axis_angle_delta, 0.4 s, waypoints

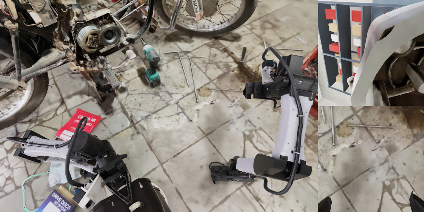R 274 -353 318, 49 0 -87, -1 -100 -1, 92. L -141 115 459, -76 -56 31, -29 -13 -95, 5. Camera -160 38 960, 49 2 -87, 3 -100 0

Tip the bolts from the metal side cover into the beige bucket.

right position: 0.0 0.0 0.0
left position: 4.1 0.9 -0.2; rotation: -0.39 0.90 -0.20 12.6; gripper: 0.0
